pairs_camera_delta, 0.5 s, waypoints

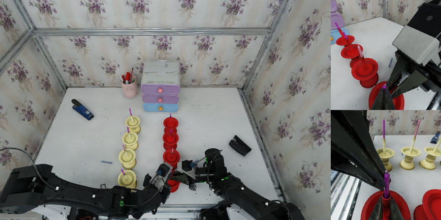R 30 269 761, -97 13 22, 3 -77 64, 11. L 14 249 721, 59 -33 74, 78 48 -40, 3. Camera 861, 1 -63 -77

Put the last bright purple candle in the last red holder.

R: rotation rx=-0.2 ry=+0.1 rz=+0.0 grip=-5 | L: position x=-3 y=+14 z=+14 rotation rx=+0.5 ry=-0.3 rz=+0.3 grip=-3
